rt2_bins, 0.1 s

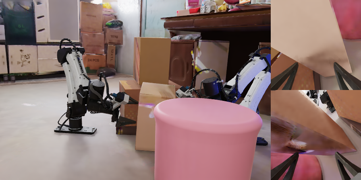R -122 -79 150, -25 91 -32, 74 -3 -68, 94. L -121 97 153, 14 -97 -18, -72 2 -70, 90. Camera -1049 4 439, 98 10 -20, 10 -99 2

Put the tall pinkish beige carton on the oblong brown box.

0 129 129 141 132 129 127 2 128 129 142 123 130 124 11
